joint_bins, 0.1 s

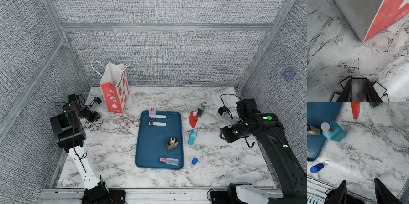R joints 4 68 71 -74 -7 -20, 238 -269 214, 31 14 -94, 42 -91 1, 43. L joints 25 127 93 -40 28 59, 462 433 29, 41 -33 -85, -61 -79 2, 23. Camera -119 58 896, 63 1 -78, 1 -100 -1

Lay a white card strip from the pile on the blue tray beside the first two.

128 128 128 128 128 128 117 130 120 120 128 132 136 51
